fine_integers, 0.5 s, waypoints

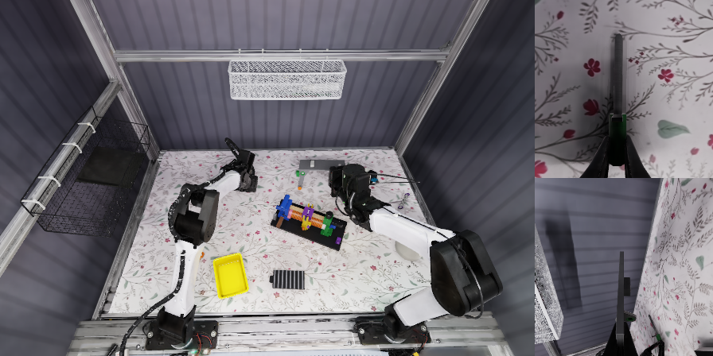R 450 -176 209, 94 7 -33, -32 -9 -94, 4. L 534 133 18, 49 -8 -87, -17 -98 0, 14. Camera -123 62 872, 63 -1 -78, -2 -100 0
44988,-17573,20860,-15496,13438,-10214,395,53387,13253,1778,29863,-2633,7948,1442

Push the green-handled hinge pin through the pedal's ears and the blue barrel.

39213,-14515,24882,-12703,13659,-12626,0,49471,12879,6223,29724,-2737,8036,0
